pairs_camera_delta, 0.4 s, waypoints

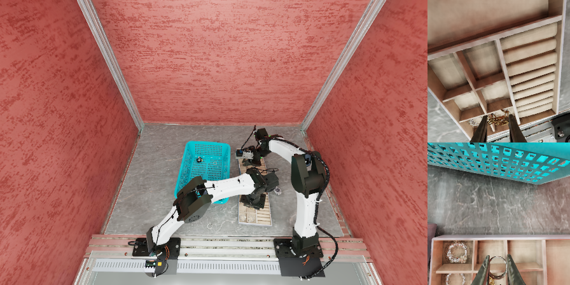R 174 118 973, -52 52 68, -7 -82 57, 21. L 183 301 816, 13 67 73, 93 17 -33, 25. Camera 880, 0 -63 -77

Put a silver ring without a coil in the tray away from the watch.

R: position x=+1 y=+10 z=+2 rotation rx=-2.1 ry=+0.7 rz=-0.6 grip=-4 | L: position x=+0 y=+5 z=+10 rotation rx=+1.5 ry=-0.3 rz=+0.2 grip=-6
